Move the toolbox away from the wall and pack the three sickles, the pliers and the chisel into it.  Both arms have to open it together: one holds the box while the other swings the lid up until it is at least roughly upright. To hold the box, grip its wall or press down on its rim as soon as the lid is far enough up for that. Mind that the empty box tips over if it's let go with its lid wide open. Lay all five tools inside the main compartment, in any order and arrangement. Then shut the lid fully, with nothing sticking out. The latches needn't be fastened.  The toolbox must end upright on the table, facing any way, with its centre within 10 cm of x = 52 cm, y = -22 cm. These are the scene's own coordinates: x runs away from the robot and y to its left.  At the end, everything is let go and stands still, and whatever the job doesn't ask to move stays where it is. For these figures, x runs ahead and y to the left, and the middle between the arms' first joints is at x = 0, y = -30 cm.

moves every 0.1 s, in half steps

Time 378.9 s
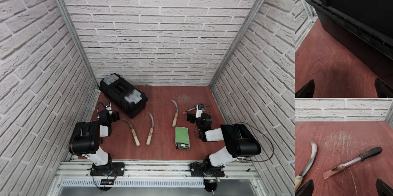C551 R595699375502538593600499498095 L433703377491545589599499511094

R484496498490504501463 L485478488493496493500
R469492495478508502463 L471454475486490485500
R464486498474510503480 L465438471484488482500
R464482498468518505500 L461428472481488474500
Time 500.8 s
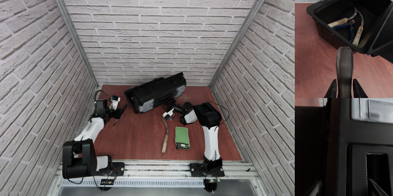C551 R531686387409489540505401485070 L458683370549559564587472459026

L552440571498540482490
L552452557496536484490
L544468536495528486490
L550470535495526488490
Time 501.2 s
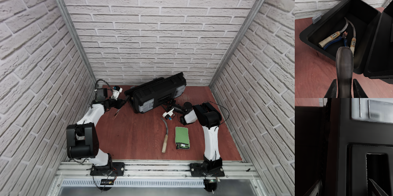C551 R531686387409489540505401485070 L462676382559556558580469449026

L560472538493528489490
L566466554495530488490
L554472541495524488490
L558478536495522488490
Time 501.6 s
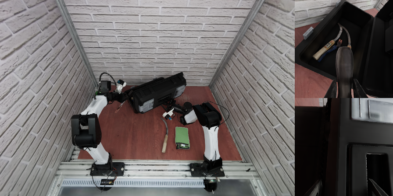C551 R531686387409489540505401485070 L467671391565555553575468442026

L566480535493524489490
L578476550493526489490
L564482536493522491490
L565486529493522491490
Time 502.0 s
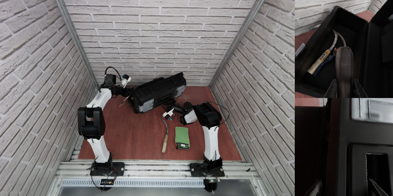C551 R531686387409489540505401485070 L476668401570554546568466436026

L571490527493522491490
L583488540495524490490
L571494527493520491490
L573500523493520491490
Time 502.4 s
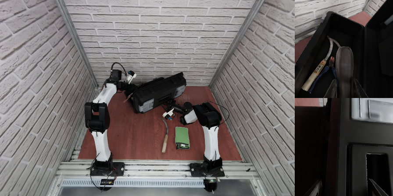C551 R531686387409489540505401485070 L485666408574553541563465430026

L573504525493520491490
L584504536495522490490
L573508523493520493490
L570526517493522493490
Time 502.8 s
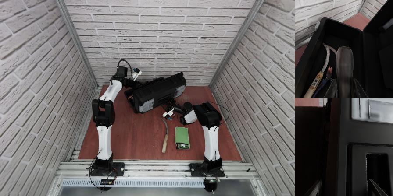C551 R531686387409489540505401485070 L494667415578551536557466426026

L568540515495522494490
L573550525499526494490
L560544514497522494490
L548556501499522494490
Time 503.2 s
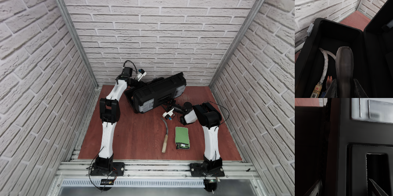C551 R531686387409489540505401485070 L501673421580551532552467421026

L537566492501520494490
L534576497507522493490
L532570499505520493490
L534582500505520493490
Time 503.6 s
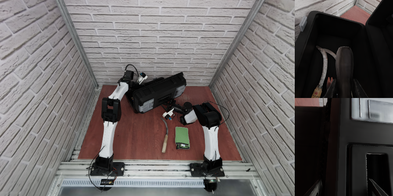C551 R531686387409489540505401485070 L503683422582551528548469418026

L536586496507520493490
L536592496509520491490
L533570493507518491490
L536568496507516491490
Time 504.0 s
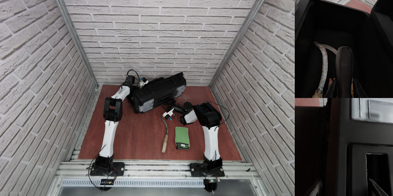C551 R531686387409489540505401485070 L505696422583550526544471415026

L540566498507516491490
L542558498507514491490
L544558493503514492490
L535540488501512494515
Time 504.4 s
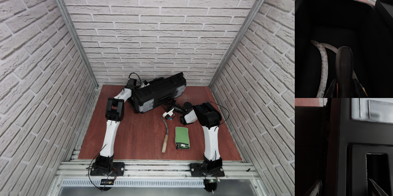C551 R531686387409489540505401485070 L508703424584549525541474413026

L527522489501510494515
L521510490499510494513
L519514486497508494500
L516516484495508494500
